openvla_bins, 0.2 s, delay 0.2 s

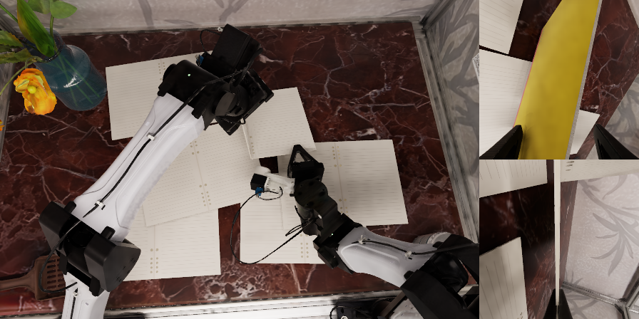R 132 -20 720, -9 -80 60, -7 -59 -80, 2. L 23 -111 659, 37 -5 93, 71 -63 -31, 72. Camera 758, 2 -28 -96

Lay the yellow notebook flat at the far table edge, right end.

152 108 124 135 124 127 0 94 120 132 162 115 144 242
